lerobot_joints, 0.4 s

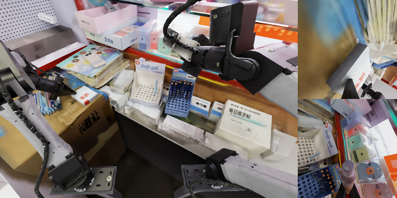R joints 24 54 60 -30 7 -50, 303 -114 389, 88 27 -40, 48 -48 73, 8. L joints 39 122 95 -75 43 17, 356 367 158, 30 -64 -71, 33 -62 71, 0. Camera -91 10 605, 67 -2 -74, -2 -100 1
{"right_j1.pos": 24.2, "right_j2.pos": 54.4, "right_j3.pos": 60.4, "right_j4.pos": -30.0, "right_j5.pos": 6.6, "right_j6.pos": -50.2, "right_grip.pos": 8, "left_j1.pos": 38.8, "left_j2.pos": 122.4, "left_j3.pos": 95.1, "left_j4.pos": -75.4, "left_j5.pos": 43.4, "left_j6.pos": 16.6, "left_grip.pos": 0}

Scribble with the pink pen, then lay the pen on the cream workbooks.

{"right_j1.pos": 2.6, "right_j2.pos": 48.7, "right_j3.pos": 55.5, "right_j4.pos": -39.9, "right_j5.pos": 8.8, "right_j6.pos": -61.1, "right_grip.pos": 0, "left_j1.pos": 38.8, "left_j2.pos": 124.1, "left_j3.pos": 95.3, "left_j4.pos": -75.0, "left_j5.pos": 39.8, "left_j6.pos": 16.7, "left_grip.pos": 0}
